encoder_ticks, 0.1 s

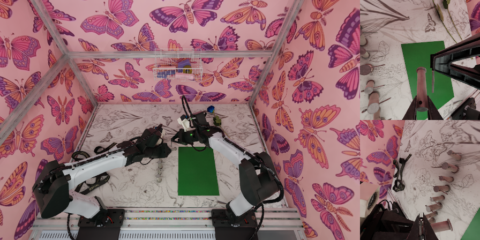R joints 27 91 64 -20 -40 31, 316 -23 182, 18 81 -56, 28 -59 -76, 5. L joints -47 84 58 -21 5 -43, 268 -1 155, 39 -56 -73, -21 -83 52, 13. Camera -126 -62 882, 63 1 -78, 0 -100 -1
2353,3080,2776,1818,1592,2404,5,1516,3009,2707,1811,2110,1555,13

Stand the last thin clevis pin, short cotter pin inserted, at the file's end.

2355,3075,2788,1820,1589,2410,0,1517,3003,2705,1810,2112,1559,0
